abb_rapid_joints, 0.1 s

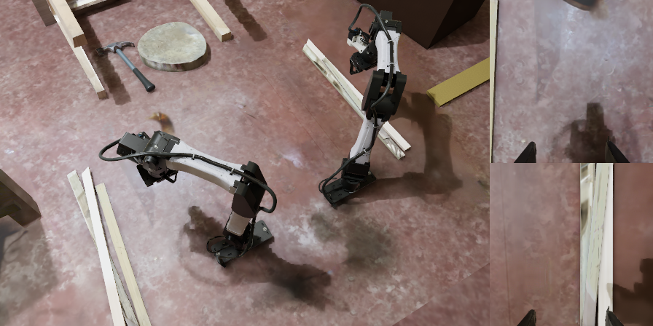R joints -41 104 103 -76 -11 -38, 311 -441 207, 29 1 -96, -2 -100 -2, 49. L joints 40 81 87 -81 12 36, 236 371 249, 34 2 -94, 4 -100 -1, 50. Camera -378 419 1292, 44 -24 -87, -49 -87 0
T_ROB_R: MoveAbsJ [-40.6,104.2,102.5,-76.5,-11.0,-37.6], vmax, fine, tool0;
T_ROB_R: g_MoveTo 49.4;
T_ROB_L: MoveAbsJ [39.6,80.8,87.4,-81.1,12.0,35.9], vmax, fine, tool0;
T_ROB_L: g_MoveTo 50.4;

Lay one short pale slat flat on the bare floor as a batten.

T_ROB_R: MoveAbsJ [-39.3,109.3,103.7,-74.7,-7.0,-36.1], vmax, fine, tool0;
T_ROB_R: g_MoveTo 48.8;
T_ROB_L: MoveAbsJ [45.0,83.9,86.6,-80.2,13.0,44.4], vmax, fine, tool0;
T_ROB_L: g_MoveTo 49.1;
